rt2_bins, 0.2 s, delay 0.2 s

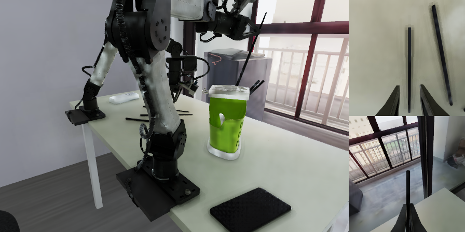R 368 -275 366, 90 -39 -18, -42 -88 -20, 5. L 338 108 53, -1 2 -100, -82 -57 0, 30. Camera -265 -705 362, 56 75 -36, 80 -60 0

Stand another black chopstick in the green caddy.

0 128 128 128 128 128 128 255 128 128 128 128 128 128 173
